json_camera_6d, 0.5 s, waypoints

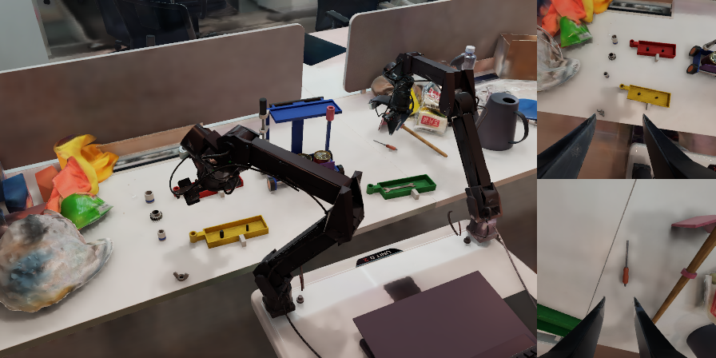R 426 -166 1636, -2 79 61, 66 -45 60, 37. L -148 32 1132, -31 36 88, 84 -34 43, 62. Camera 930, 0 -80 -60
{"right": {"position": [0.426, -0.166, 1.636], "rotation": [-0.751, -0.417, 0.511, 0.659, -0.447, 0.605], "gripper": 0.037}, "left": {"position": [-0.148, 0.032, 1.132], "rotation": [-0.453, -0.869, 0.201, 0.837, -0.336, 0.433], "gripper": 0.062}}

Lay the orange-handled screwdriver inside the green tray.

{"right": {"position": [0.428, -0.167, 1.645], "rotation": [-0.718, -0.443, 0.537, 0.696, -0.431, 0.575], "gripper": 0.037}, "left": {"position": [-0.147, 0.032, 1.132], "rotation": [-0.453, -0.868, 0.202, 0.836, -0.335, 0.434], "gripper": 0.062}}
